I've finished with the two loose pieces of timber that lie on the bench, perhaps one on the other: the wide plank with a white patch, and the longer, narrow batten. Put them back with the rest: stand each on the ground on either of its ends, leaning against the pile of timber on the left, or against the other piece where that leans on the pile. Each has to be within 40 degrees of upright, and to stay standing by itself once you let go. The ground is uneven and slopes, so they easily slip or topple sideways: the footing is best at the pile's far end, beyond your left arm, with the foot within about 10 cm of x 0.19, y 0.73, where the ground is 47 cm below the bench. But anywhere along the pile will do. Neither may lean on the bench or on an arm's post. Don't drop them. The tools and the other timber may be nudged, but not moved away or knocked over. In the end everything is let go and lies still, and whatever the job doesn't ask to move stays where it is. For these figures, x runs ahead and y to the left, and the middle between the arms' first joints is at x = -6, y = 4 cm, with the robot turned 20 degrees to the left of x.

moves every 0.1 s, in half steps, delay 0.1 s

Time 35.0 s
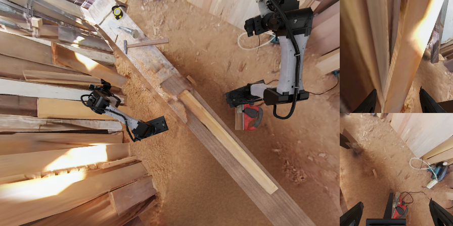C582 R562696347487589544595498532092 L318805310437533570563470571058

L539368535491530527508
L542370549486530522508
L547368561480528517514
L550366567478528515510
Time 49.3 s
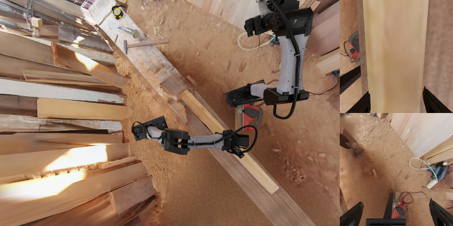C582 R562696347487589544595498532092 L544770211518596478426499433069

L492516512504494504460
L492516512504494504460
L492516512504496504490
L492516512504496504490
L492516512504494504490
L492516512504494504490
L492516512504496504490
L492516512504496504490
L492516512504494504490
L492516512504494504490
L492516512504496504490
L491516513504494504490
L492516512504494504490
L491516513504496504490
L492516512504496504490
L489498512504494504490
L486478512504494504490
L484442512504496501490
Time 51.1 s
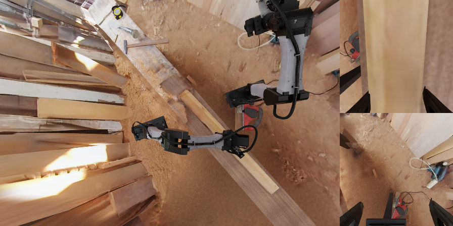C582 R562696347487589544595498532092 L544770211518596478426499433069

L481404512504496501490
L489370512505496494490
L508338510503496481490
L527350509503496470490
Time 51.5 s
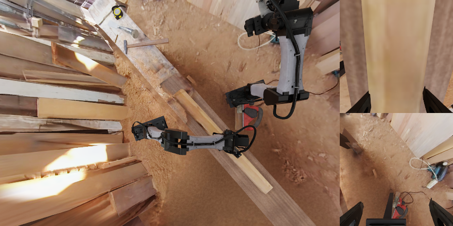C582 R562696347487589544595498532092 L536766212504598480427489432068

L529334507500496465490
L523360505498496469490
L515348508499496472490
L510330522495492466490
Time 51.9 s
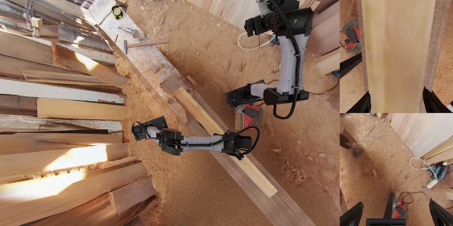C582 R562696347487589544595498532092 L537754213507598481427492432068

L510348522497492465490
L510334531494490456490
L508360526494490462490
L499342543492486455490
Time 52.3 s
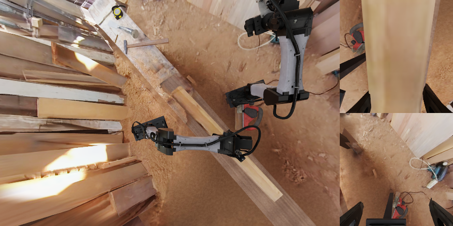C582 R562696347487589544595498532092 L537742215513597481428496431068

L489326554490484451490
L487346545491486457490
L474338549492486452490
L463340553492486452490
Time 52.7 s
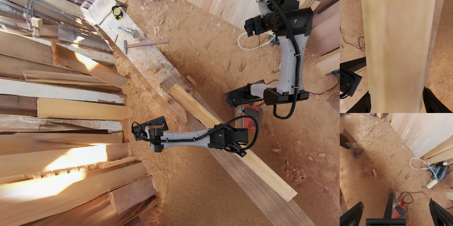C582 R562696347487589544595498532092 L536725223530593480434505425068

L449334559492484447490
L457364545494488456490
L453364543496486453490
L446366548498484452490
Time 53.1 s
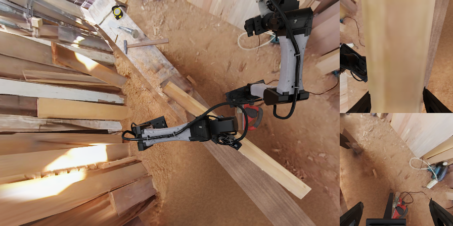C582 R562696347487589544595498532092 L530709233546587482443513419068

L432356554497482446490
L445374542500486452490
L437372540505484450490
L430376542505484450490
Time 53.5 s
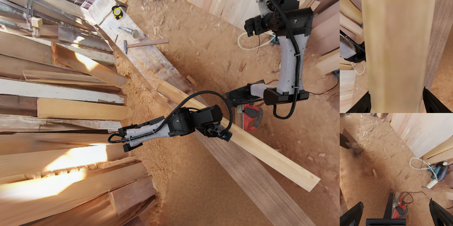C582 R562696347487589544595498532092 L522696242562578488455522413068

L415376547507478447490
L405368560513472444490
L409378547514474448490
L417394535515476454490
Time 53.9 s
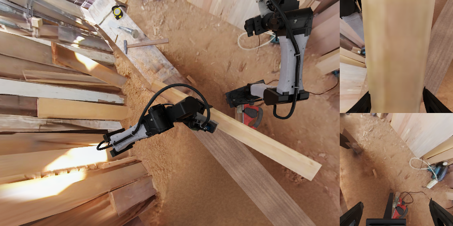C582 R562696347487589544595498532092 L511685252574567500472530409068

L435414524514482458490
L442428523514482464490
L449434521513482468490
L453436517513484471490
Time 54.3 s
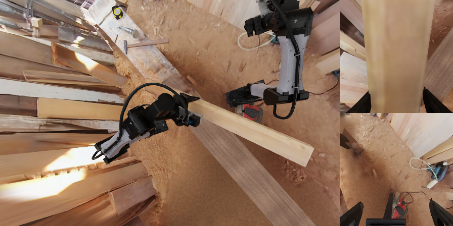C582 R562696347487589544595498532092 L501677259581557513489538408068

L460438512513486471490
L465440506514490472490
L473444497512494475490
L476446494513496477490
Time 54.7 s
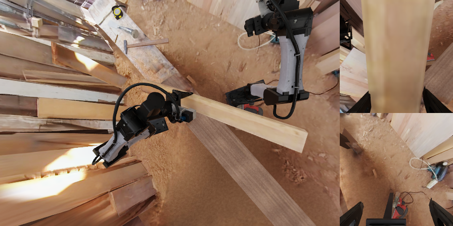C582 R562696347487589544595498532092 L496675264582552522499540408068

L477446495513496477490
L474446498513494477490
L473446500513494477490
L474446498514494478490
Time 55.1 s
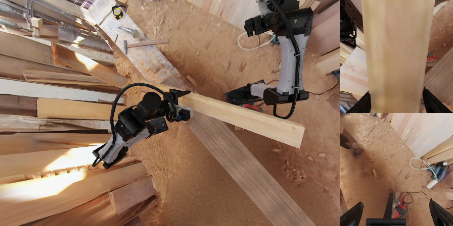C582 R562696347487589544595498532092 L494674265583550525503541409068

L477446495514494478490
L483448492513498480490
L484450491513498480490
L487452491512498481490
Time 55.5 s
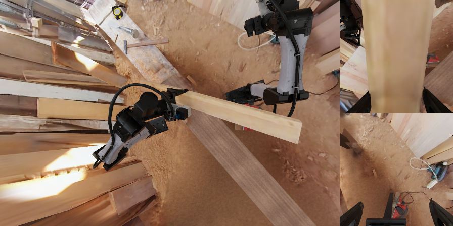C582 R562696347487589544595498532092 L493673266583549527505541409068

L487452488512500481490
L487450488513500482490
L487450488513500482490
L487450488515500481490
L487450488515500481490
L487450488513500482490
L487450488513500482490
L487450488513500482490
L487450488513500482490
L487450488513500482490
L487450488513500482490
L487450488513500482490
